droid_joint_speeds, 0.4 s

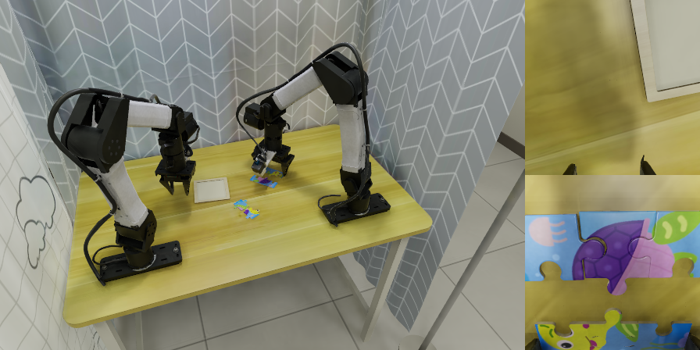R joints 35 104 62 -47 1 -98, 255 -135 14, 1 1 -100, 73 68 1, 85. L joints -36 82 51 -61 0 -15, 176 181 67, -2 1 -100, -37 -93 -1, 38. Camera -637 188 752, 74 -24 -63, -31 -95 0

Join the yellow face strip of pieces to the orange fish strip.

[0.07, -0.10, 0.09, -0.14, 0.00, 0.12, 0.09, 0.00, 0.00, 0.00, 0.00, 0.00, 0.00, 0.60]
